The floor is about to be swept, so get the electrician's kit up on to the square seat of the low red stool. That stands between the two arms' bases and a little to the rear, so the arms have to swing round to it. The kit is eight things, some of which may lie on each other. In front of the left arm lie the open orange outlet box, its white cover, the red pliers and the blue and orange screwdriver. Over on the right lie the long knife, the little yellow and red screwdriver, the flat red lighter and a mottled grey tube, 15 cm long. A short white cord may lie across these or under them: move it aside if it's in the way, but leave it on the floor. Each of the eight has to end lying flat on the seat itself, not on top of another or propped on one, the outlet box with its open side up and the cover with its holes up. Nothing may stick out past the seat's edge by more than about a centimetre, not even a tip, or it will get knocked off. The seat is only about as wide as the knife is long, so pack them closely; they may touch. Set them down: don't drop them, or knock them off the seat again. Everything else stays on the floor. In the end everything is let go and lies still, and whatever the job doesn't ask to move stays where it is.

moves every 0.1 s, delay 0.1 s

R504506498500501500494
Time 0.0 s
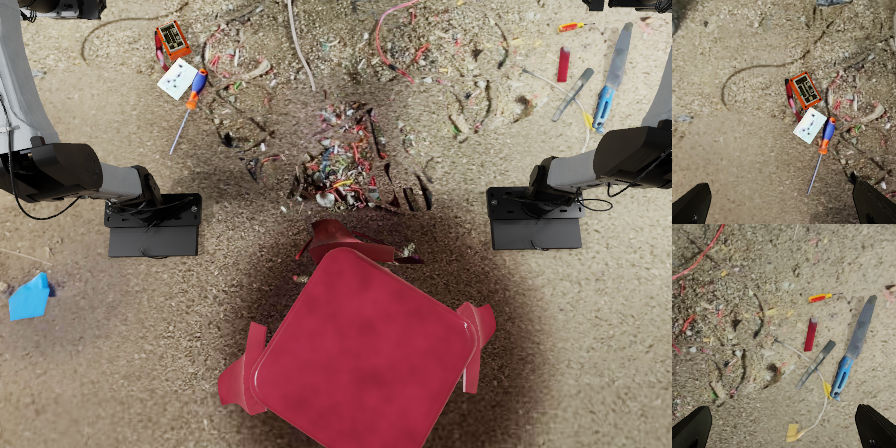C578 R611683387499589545600501502092 L390681382501588548600499501092

R508512497500502500494
R516521494500504500492
R520524491501505499495
R521526488502505499492
R521527489502504499494
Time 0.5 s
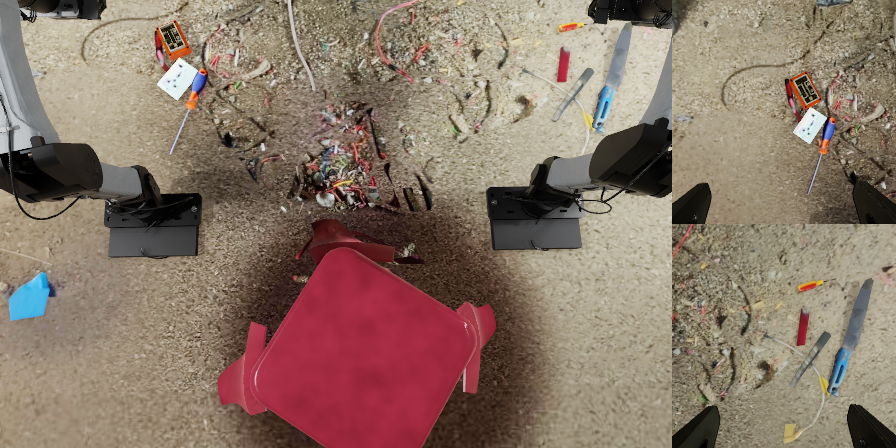C578 R617692385502591542600501494081 L390681382501588548600499501092

R521528489502504499492
R520528490501503499495
R519529489501503500492
R520528490502503499494
R520529490502503499492
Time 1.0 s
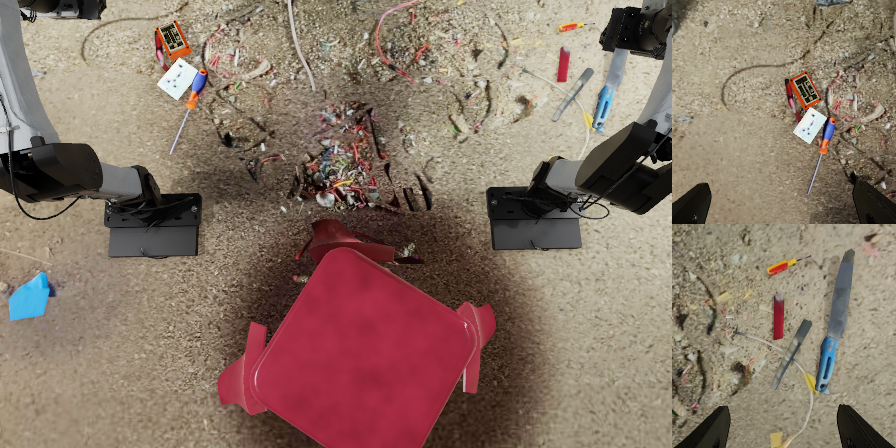C578 R628707380507591541599500483068 L390681382501588548600499501092

R520528491501503499495
R519529491501503500495
R520529491501503500500
R519531491501503500500
R519532492501503500500
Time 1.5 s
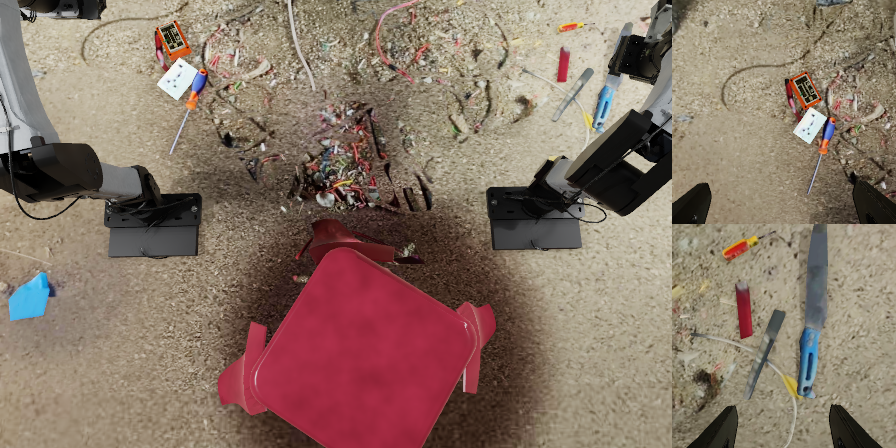C578 R638720376512591539596499474059 L390681382501588548600499501092

R516533495500503501500
R512532498500503501500
R508527500
R505522501500501501500
R504518502500501501500
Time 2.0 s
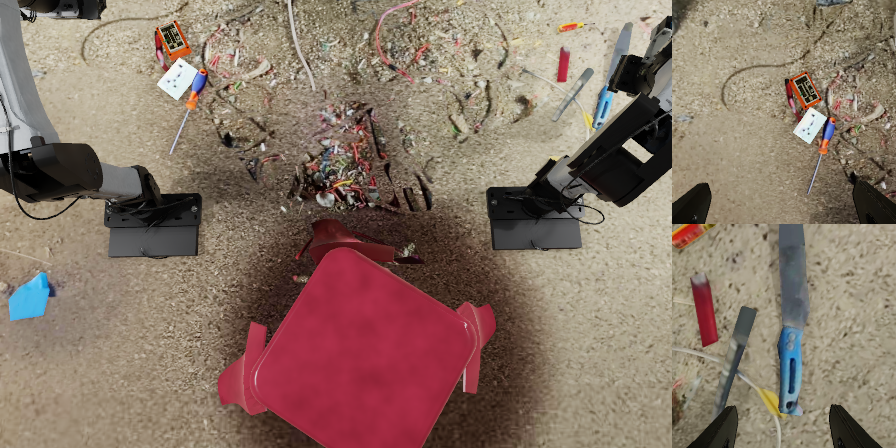C578 R644733374515591538595498468059 L390681382501588548600499501092

R503515503
R502513502500502501500
R502511502
R502509502
R502509502
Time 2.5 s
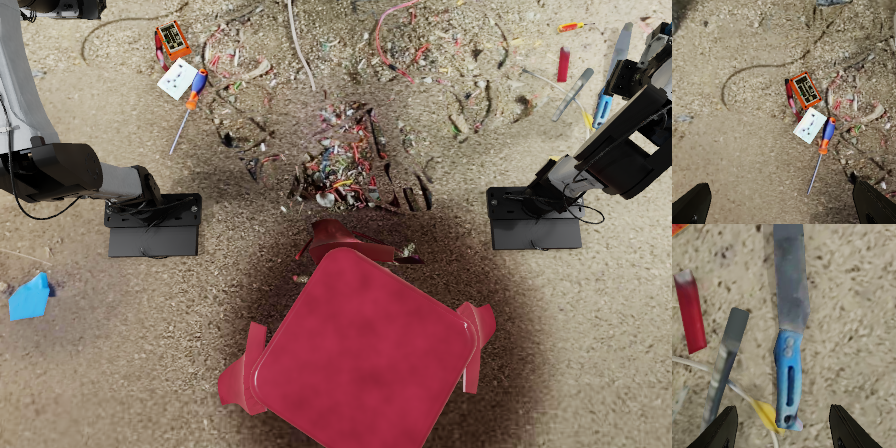C578 R645738375515591538594498467059 L390681382501588548600499501092

R502510502
R501510502
R501507501
R501504500
R501502500
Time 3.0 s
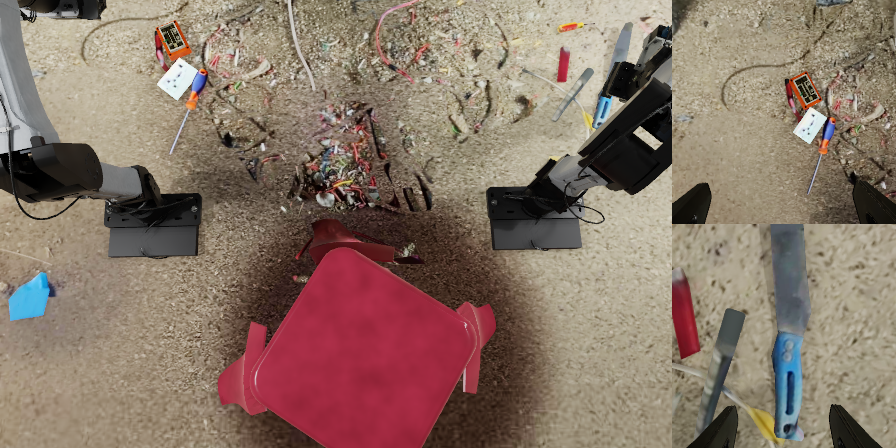C578 R646741375515591538594499467059 L390681382501588548600499501092

R501502501
R501502501
hold
hold
hold
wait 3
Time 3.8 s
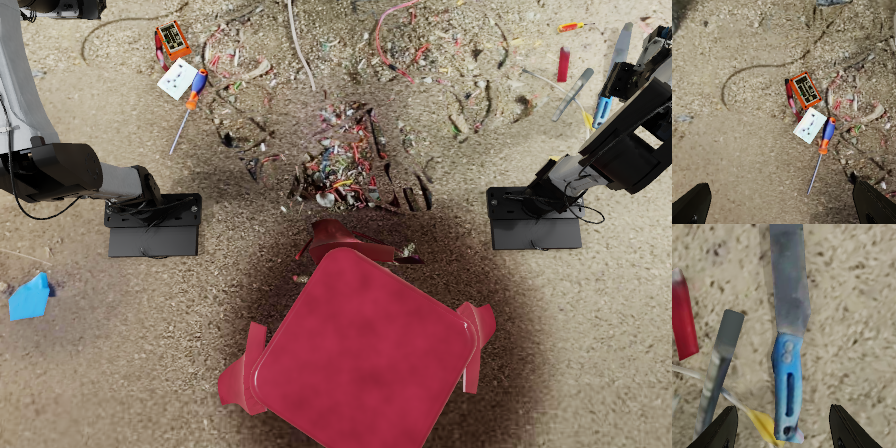C578 R646742375515591538594499466059 L390681382501588548600499501092

hold
R501506501
R502513502501500499500
R503522502
R502524501500499500500
R502520500
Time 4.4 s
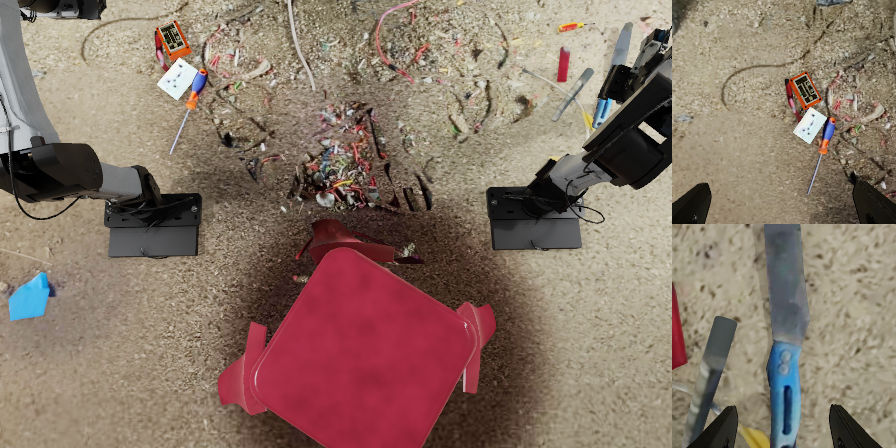C578 R647746377516590540594498466059 L390681382501588548600499501092

R501516501
R502513502
R501512502
R500511502
R500509502
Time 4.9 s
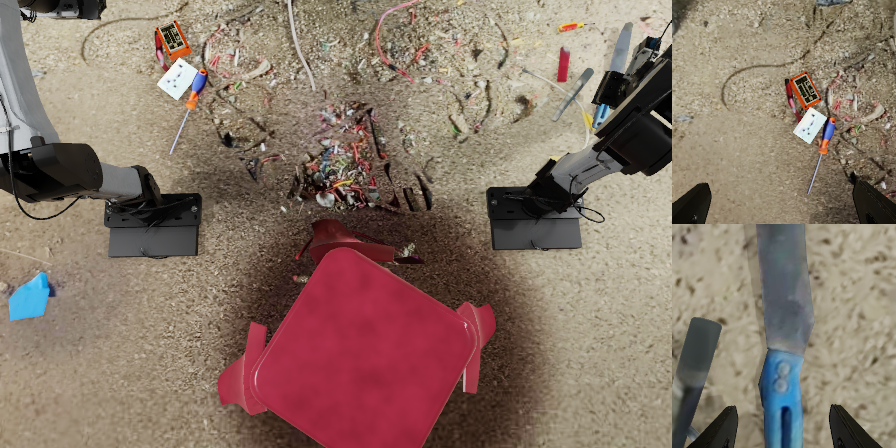C578 R648753377516590540594498466059 L390681382501588548600499501092

R500508502
R500508502
R500508502
R499506501
R499503500
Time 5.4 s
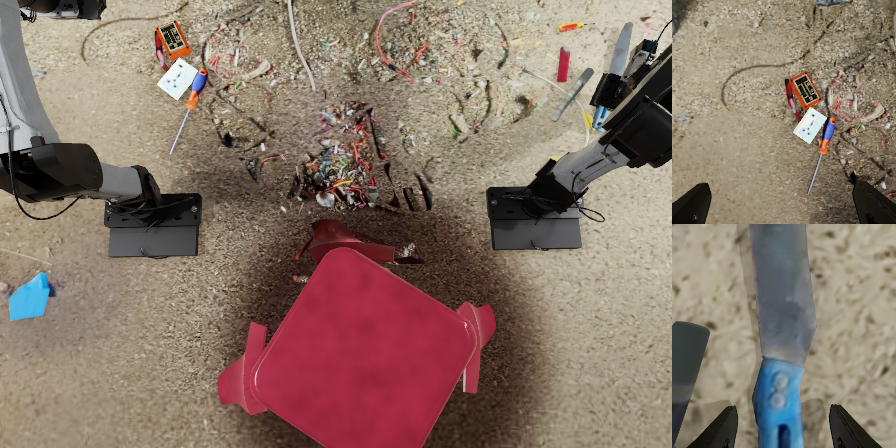C578 R648757378516590539594498466059 L390681382501588548600499501092

hold
hold
hold
R499500501501499500460
R500500501501499500460
R499500501500499500462
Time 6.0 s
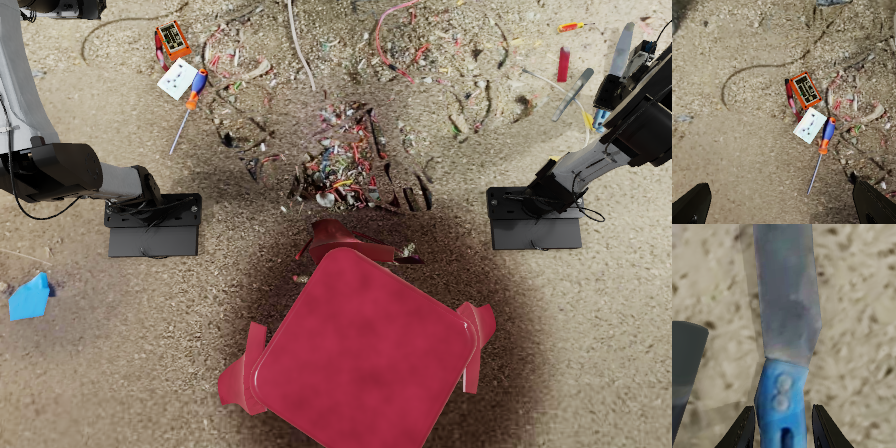C578 R648757378516590540594498466035 L390681382501588548600499501092

R499500501500499500468
R499500501500499500468
R499500501500499500468
R499496500
R499491500
R499484501500498500490
R499476502
R498462504502494498490 L500500500500500500493
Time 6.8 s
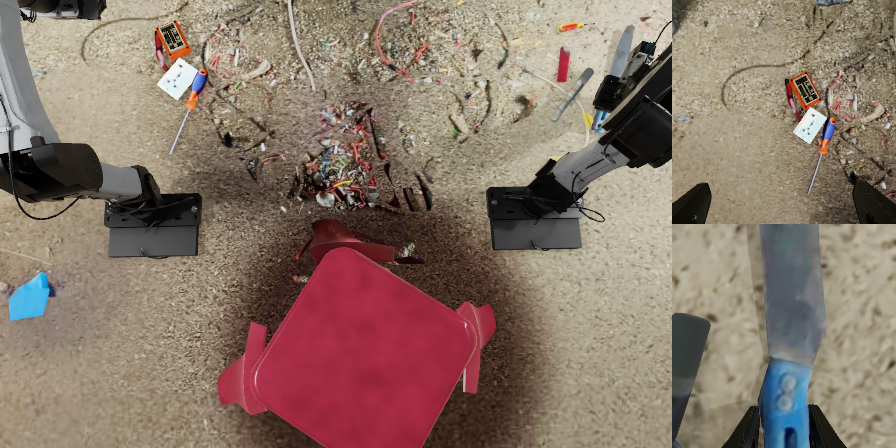C578 R648757377515591538594499466032 L390681382501588548600499501092

R497450508504491496490 L500500500500500500493
R499442513507488494490
R490444515508485494490
R479450513507481496490
R473454511506480497490
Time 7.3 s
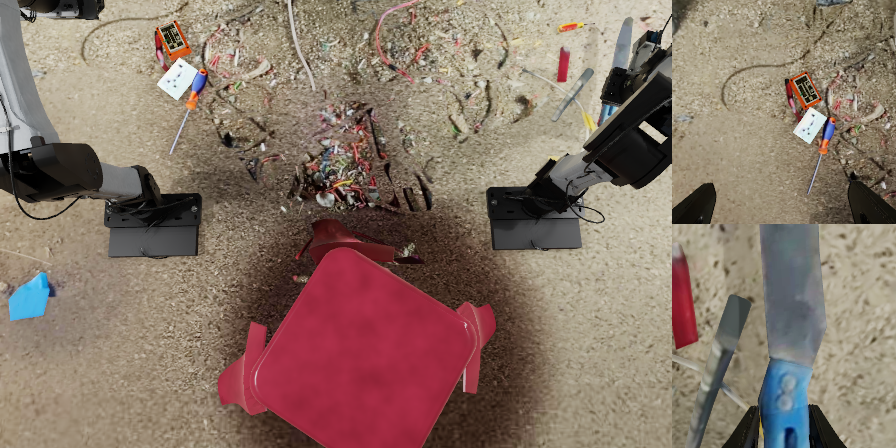C578 R644745374511593535596500472032 L390681382501588548600499501086

R472454511507480497490 L500500500500500500494
R471453511508480496490 L500500500500500500494
R470455510508480497490
R468455509507480497490
R466456508507479498490
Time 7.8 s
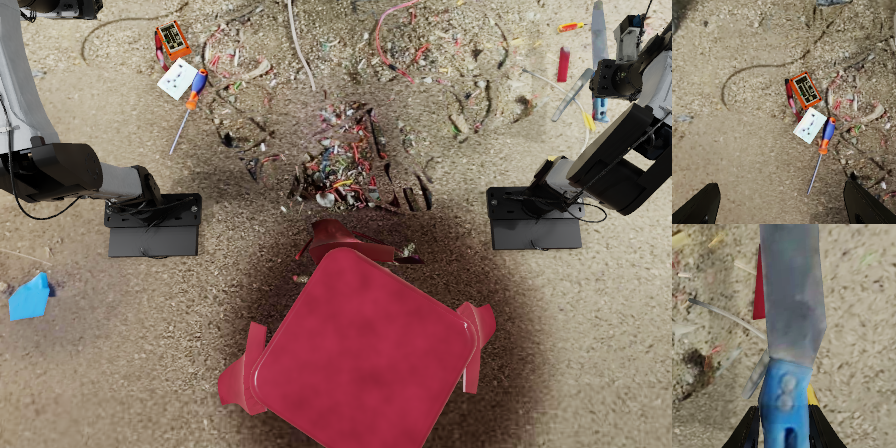C578 R629732374501593537600501496032 L390681382501588548600499501081

R466457508507480498490
R467457507508481498490
R466458506507481498490
R464458504507481499490
R463458504507481499490
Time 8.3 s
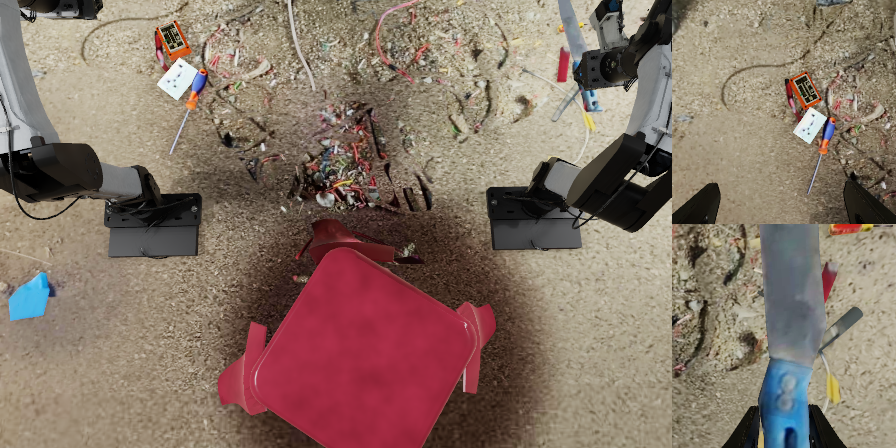C578 R616721374492593536598501520032 L390681382501588548600499501081

R463459503507481500490
R462460502507482500490
R462461500507482500490
R461461499506483501490
R462462497506484501490
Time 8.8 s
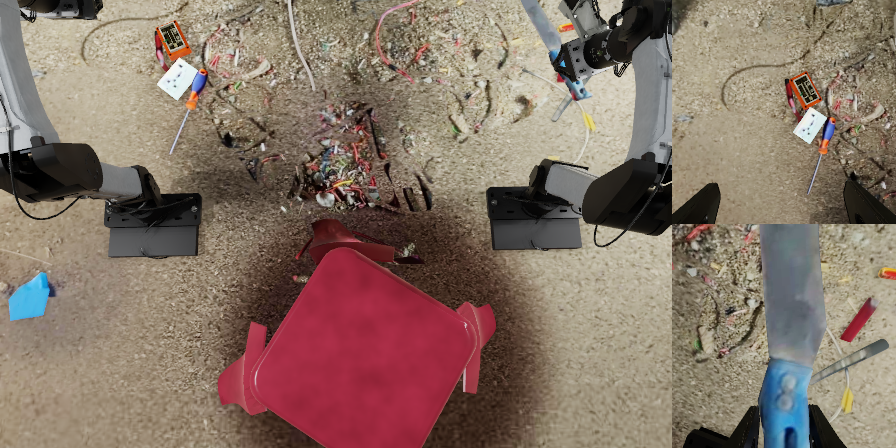C578 R602712374484593534591500542032 L390681382501588548600499501081

R462463497505485501490
R463466494504485501490
R464468493504486501490
R465470490503486501490
R466470488503487501490
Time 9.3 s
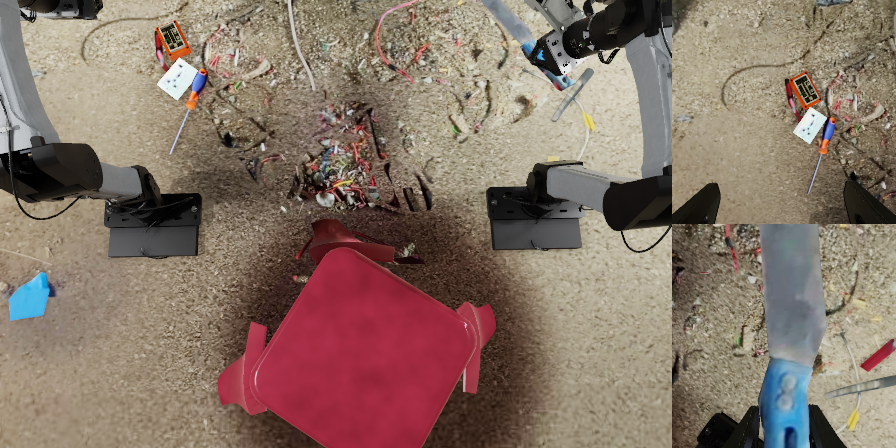C578 R584700371475592531576499565032 L390681382501588548600499501081

R466471486503487501490
R467472484503487501490
R468474481503487501490
R469475479502487502490
R470476476502487502490
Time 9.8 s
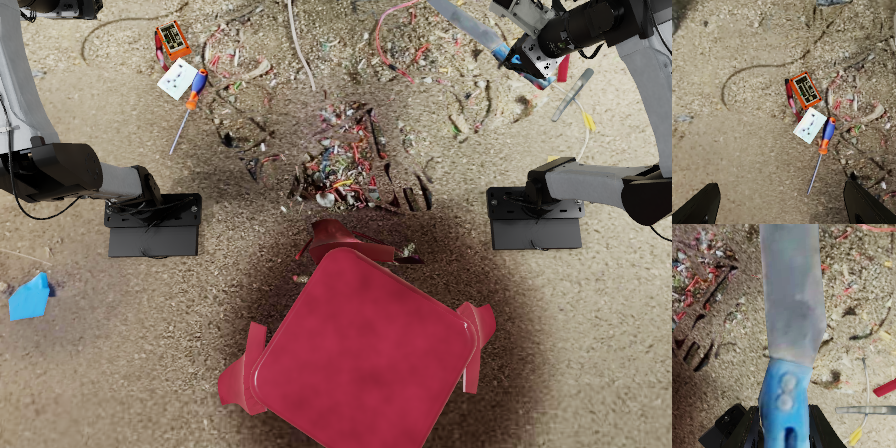C578 R571693365469592525561499579032 L390681382501588548600499501081

R471477474502487502490
R472479471502487502490
R474480470502488502490
R477481468502488502490
R479483467502488502490
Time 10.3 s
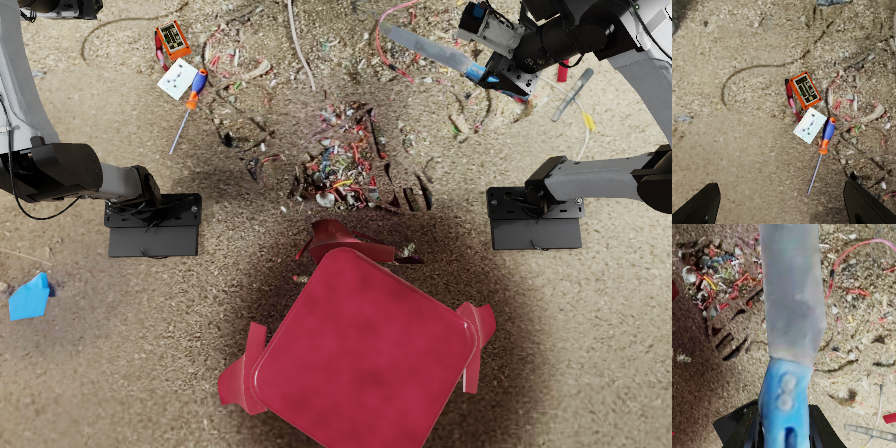C578 R556687352463592516539499592032 L390681382501588548600499501081

R482485465502488502490
R484486464501488502490
R487487463501488502490
R489488462501488502490
R492489461501488502490
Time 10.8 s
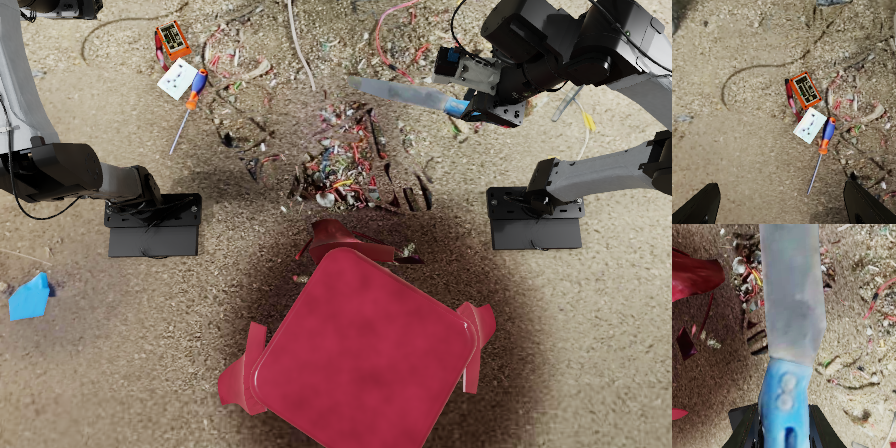C578 R547685336461592507517500598032 L390681382501588548600499501081

R493489461501488502490
R495489461501489503490 L502504502500499500500
R497490461501489503490 L503508504500498500500
R498490461501489503490 L506515507499496500500
R498490462500489503490 L508519508499494500500
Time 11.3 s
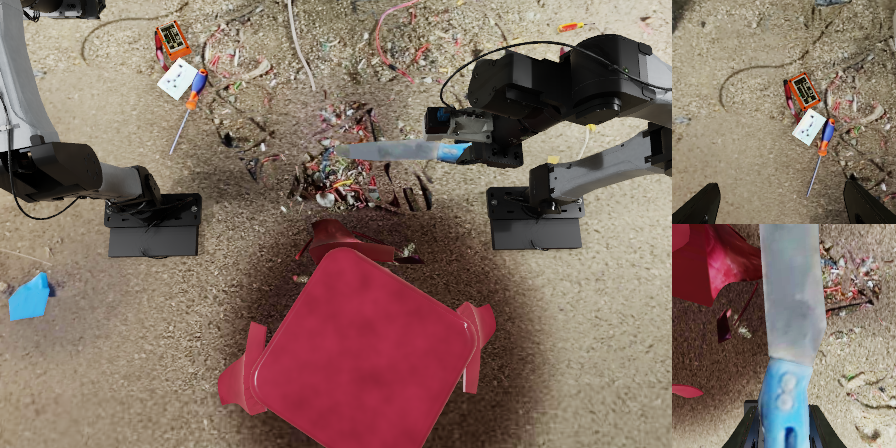C578 R544685317461592498495500600032 L391683383501588548600498501081

R497490462500489503490 L510522510499491500500
R497489462500488504490 L509523509500490500500
R496488461500488504490 L508523509500489500500
R495487461499488505490 L507522508500488500500
R494487460499488505490 L508521509500488500500
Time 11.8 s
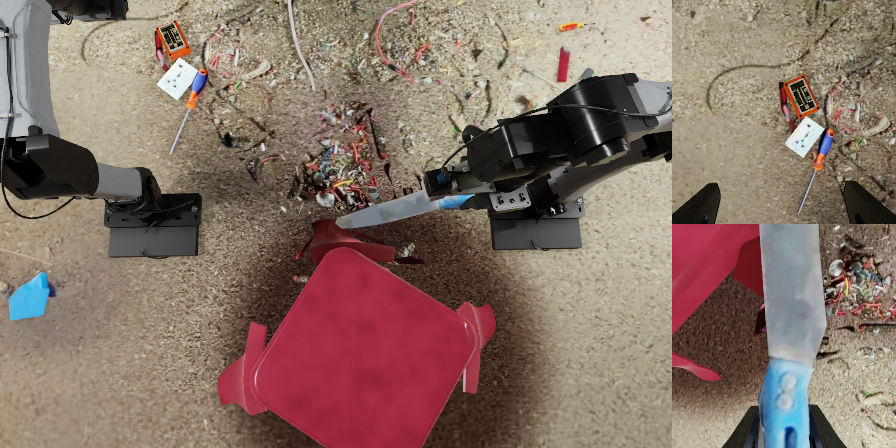C578 R544685299464593490473499596032 L396693389498589546600499507081

R495488460499487505490 L508523510500488500500
R495488460499487505490 L508525511499488500500
R495487460499487504490 L507528511498488500500
R495487460498487504490 L507529511498488500500
R495487459498486505490 L507528511498488500500
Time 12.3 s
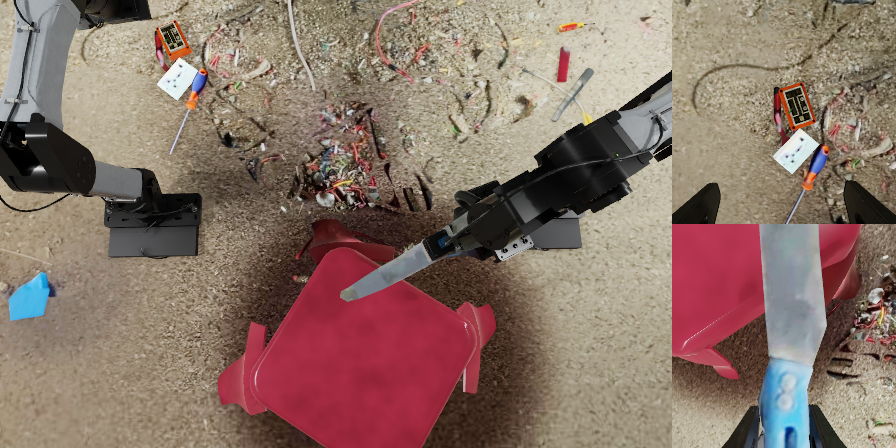C578 R542685283466593484456499590032 L400701394494589546599498517081

R496488459498485504490 L508528511498488500500
R497487458498484504490 L507528512498488500500
R496487457498484504490 L507528511499489501500
R497487455497482504490 L507528511499489501500
R498488455497482504490 L507528510499489501500
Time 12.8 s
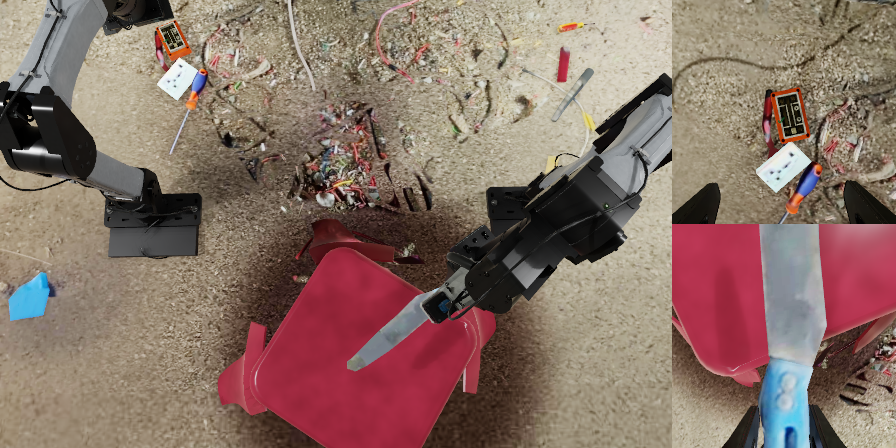C578 R540685265470593478438498579032 L405714400489589543596498529081

R498489455497481504490 L506529511498489501500
R498492456497481503490 L504529510498489501500
R498495460497481503490 L502528508499489501500
R500495469497485503490 L500521505499491501500
R500497476496487503490 L499519504499492501500
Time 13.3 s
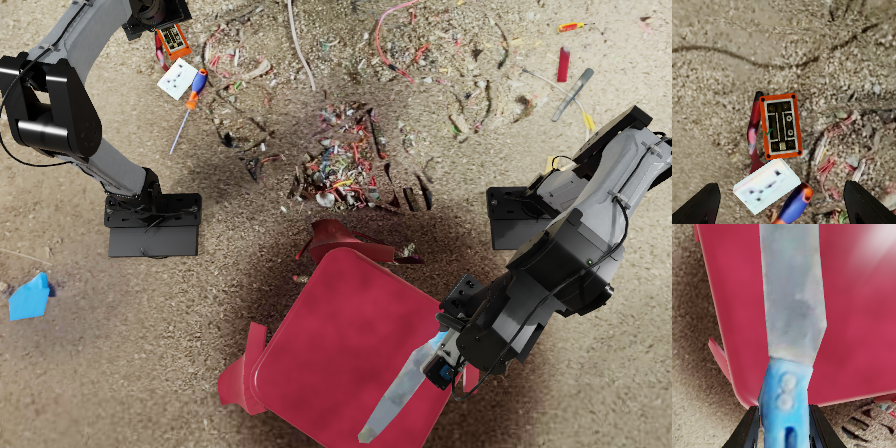C578 R538687248474593473424498565032 L408724405484590540592499538081

R500496480496489503490 L499519505500493501500
R500498483497489502490 L499520504500494501500
R502499487498491501490 L498516501499495501500
R502498489498492501490 L498513500499496501500
R503496491497494501490 L498511501500496501500
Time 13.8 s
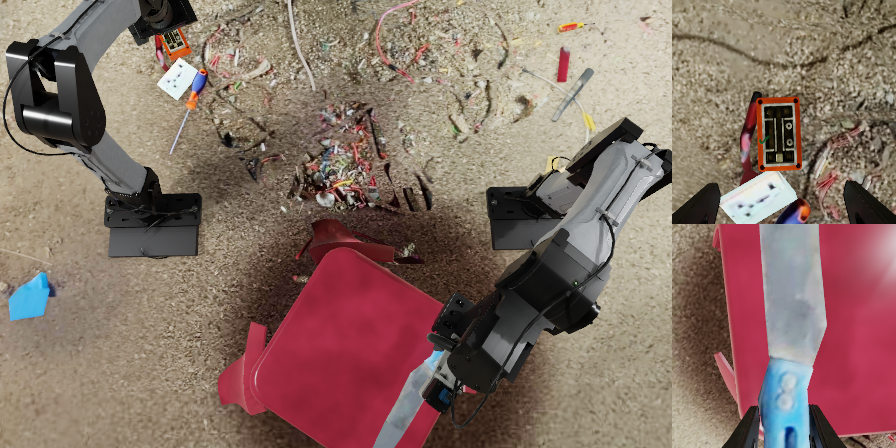C578 R537689243476592469419498558032 L408730407482590539590499544081

R503497492498494501490 L498512501499497502500
R504498493498494501490 L497513501499497502500
R503501492499494500490 L497513501
R503504491499494500490 L497512501
R504503492499494500490 L498509500
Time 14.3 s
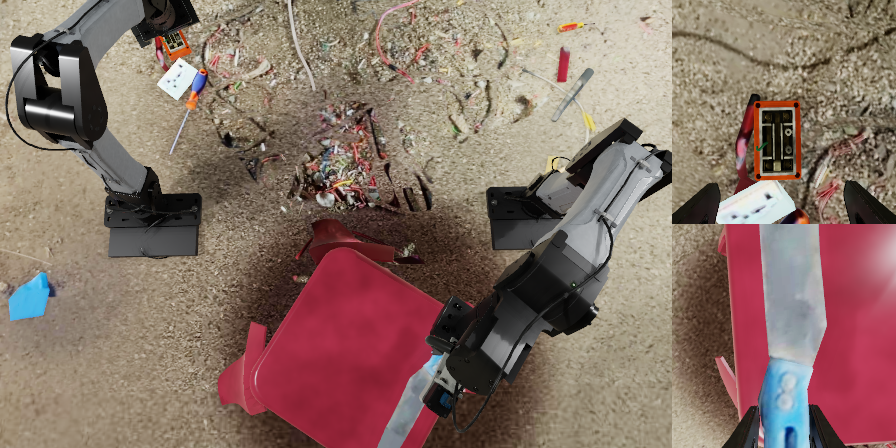C578 R536689241475591467417498556032 L408734408481590539589499546081

R505501494499495500490 L497507499
R505499495499496500490 L497505499
R504498496499496500490 L497504499
R504498496499496500490 L497504499
R504498496499496500490 L497504499
R504498496499496500490 L498504499
R504498496499496500490 L497504499
R504498496499496500490 L497504499
R504498496499496500490 L497504499
R504498496499497499490 L497504499
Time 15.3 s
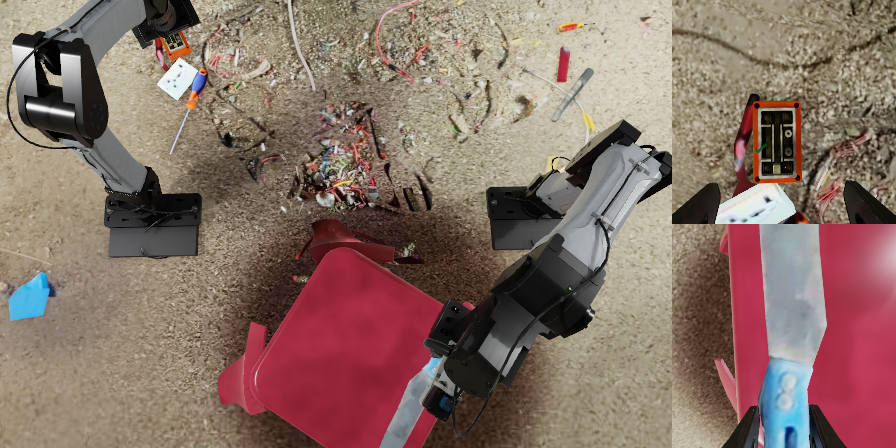C578 R536690241476591467416497554032 L408735408481590538589499546081

R504498496499497500490 L498504499
R503498497 L498504499
R502497498 L499502499
R502497499
R502497499
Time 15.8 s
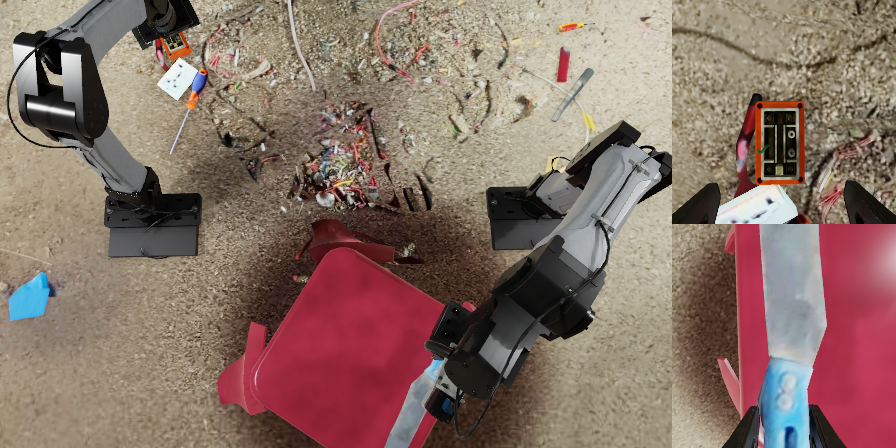C578 R537691240477591466415498552032 L408736408480590538588500547081

R502497499
R502497499
R502497499
R501497499
R501498499
R501498499
R501498500
R500498500
R500498500
R500498500
R500501499500499500490 L499507502
R500505498 L497515504499500499500
R500511498501498499490 L495524504497501499500
R501515499 L494527504496501499500
R502512500 L495522503497502499500
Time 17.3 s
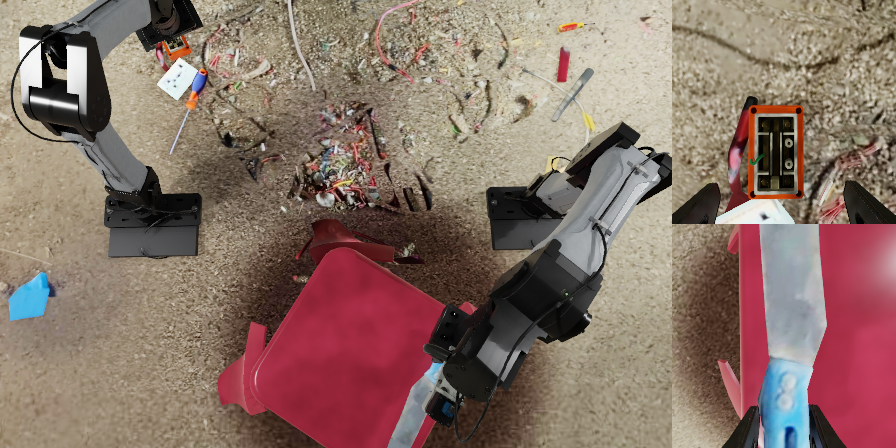C578 R537693239478591466414498551032 L408741409480590538588500547081

R502509500 L493518503
R502505501 L493514504
R502503501 L493513503
R502501502 L494512502
R502499502 L495511502
